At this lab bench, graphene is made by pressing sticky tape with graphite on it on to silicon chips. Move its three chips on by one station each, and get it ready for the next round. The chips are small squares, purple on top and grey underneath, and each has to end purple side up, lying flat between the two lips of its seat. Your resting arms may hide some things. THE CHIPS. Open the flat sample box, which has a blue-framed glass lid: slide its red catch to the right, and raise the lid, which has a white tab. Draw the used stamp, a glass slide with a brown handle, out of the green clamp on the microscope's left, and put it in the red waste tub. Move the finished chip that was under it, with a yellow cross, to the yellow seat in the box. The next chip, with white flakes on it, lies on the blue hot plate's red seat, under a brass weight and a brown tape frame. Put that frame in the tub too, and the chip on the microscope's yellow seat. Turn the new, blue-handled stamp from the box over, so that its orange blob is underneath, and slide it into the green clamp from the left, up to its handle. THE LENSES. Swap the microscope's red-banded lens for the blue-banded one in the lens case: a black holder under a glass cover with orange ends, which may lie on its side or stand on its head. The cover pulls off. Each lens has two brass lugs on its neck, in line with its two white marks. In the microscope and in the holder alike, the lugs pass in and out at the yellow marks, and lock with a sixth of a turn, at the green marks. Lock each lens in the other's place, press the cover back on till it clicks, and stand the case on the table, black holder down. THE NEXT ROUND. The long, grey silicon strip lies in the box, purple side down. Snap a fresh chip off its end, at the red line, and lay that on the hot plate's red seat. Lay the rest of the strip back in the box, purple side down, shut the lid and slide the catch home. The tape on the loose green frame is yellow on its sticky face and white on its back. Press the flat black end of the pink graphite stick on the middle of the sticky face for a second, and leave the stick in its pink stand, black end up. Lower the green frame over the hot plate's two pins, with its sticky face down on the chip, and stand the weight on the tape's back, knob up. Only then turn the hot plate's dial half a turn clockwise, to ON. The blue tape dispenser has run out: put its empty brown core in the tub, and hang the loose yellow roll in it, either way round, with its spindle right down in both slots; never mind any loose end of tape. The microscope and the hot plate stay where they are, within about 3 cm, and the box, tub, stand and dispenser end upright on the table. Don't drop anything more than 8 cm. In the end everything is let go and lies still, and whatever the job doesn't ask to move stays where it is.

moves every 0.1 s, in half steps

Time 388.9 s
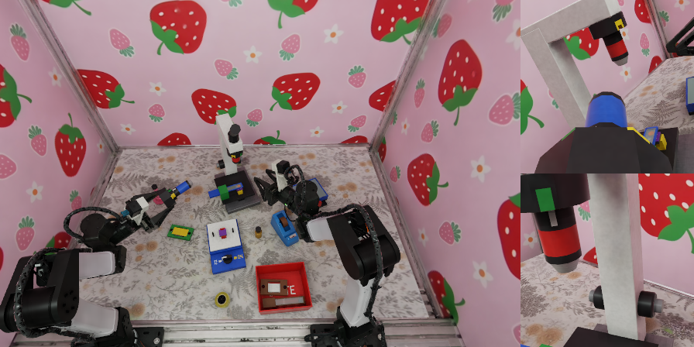C550 R498673397430499571571510570052 L430668370576491564562539432056

R462454495529484510500
R460462496527484509500
R463472493523484508500
R465474491521486506500
R467474490521486506500
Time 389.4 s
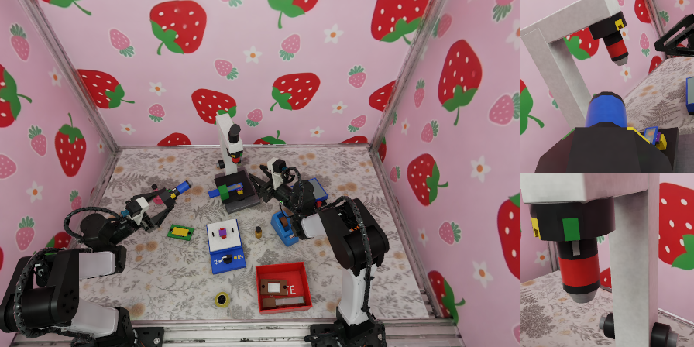C550 R494670399427489567567505574052 L430668370576491564562539432056

R467472492519488506500
R469476490519488506500
R474480489515490505500
R480484488512490502500
R484484487510492502500
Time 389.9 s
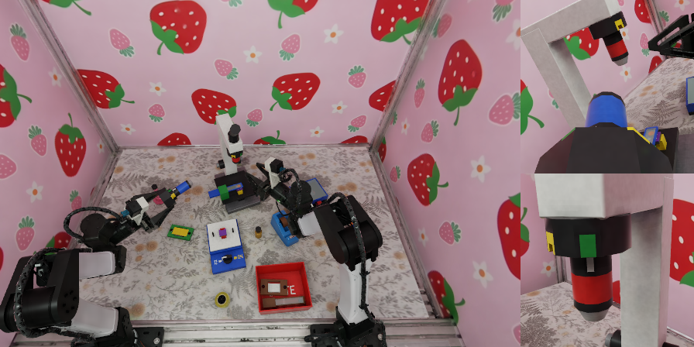C550 R491669399425484564565502576052 L430668370576491564562539432056

R486484487508492502500
R486486489508494502500
R486488489506494501500
R488488490506494501500
R486488489506494501500
R486488489506494501500
R486488489506494501500
R486488487506494501500
R486488487506492501500
R488488490506494501500
R491488492506496501500
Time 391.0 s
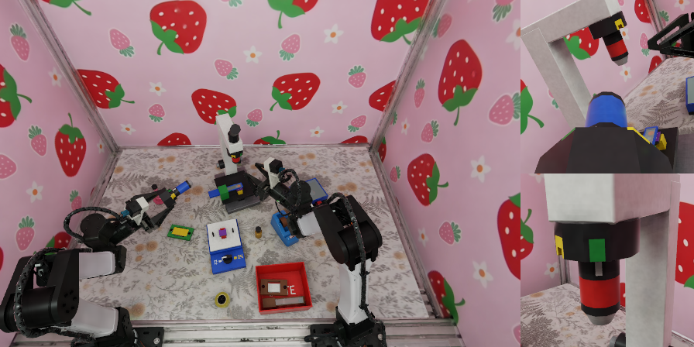C550 R490668399424483563564502577052 L430668370576491564562539432056

R491490492506496501500
R491490492506496501500
R491490492506496501500
R491490492506496501500
R491492492504496501500
